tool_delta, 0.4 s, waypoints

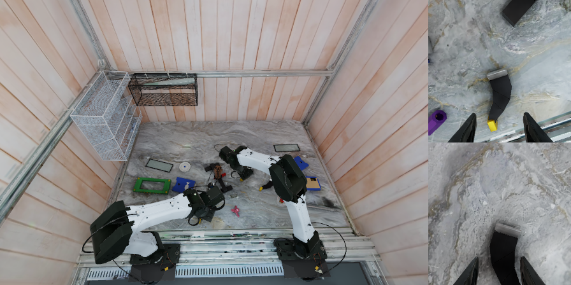R 173 856 487, 42 87 27, 50 3 -87, 45. L -46 824 269, 8 97 24, 93 2 -37, 52. Camera 880, 0 78 63, 100 0 0

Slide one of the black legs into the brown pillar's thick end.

R497503511497502497501 L499500499499499501499
